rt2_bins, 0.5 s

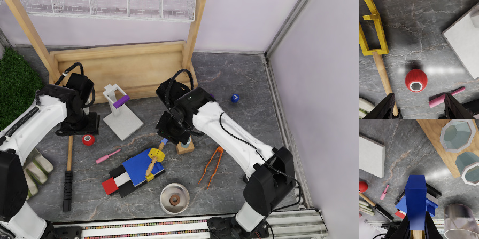R 282 -62 135, -2 26 -96, -46 -86 -22, 18. L 334 206 76, 5 -1 -100, -1 -100 1, 64. Camera 5 -6 865, 42 -13 -90, -6 -99 11

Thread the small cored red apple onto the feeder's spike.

0 128 128 128 128 128 128 255 128 128 128 128 129 128 74
